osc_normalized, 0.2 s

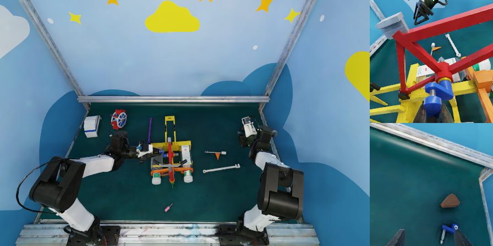R 441 -379 123, 87 7 -48, 20 -95 23, 54. L 322 59 126, 16 -95 -26, -94 -7 -33, 15. Camera -99 -61 871, 63 -1 -78, -1 -100 0

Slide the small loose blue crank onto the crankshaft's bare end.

[0.026, -0.118, -0.125, 0.073, 0.019, -0.107, -0.21, 0.000, 0.000, 0.000, 0.000, 0.000, 0.000, 1.00]
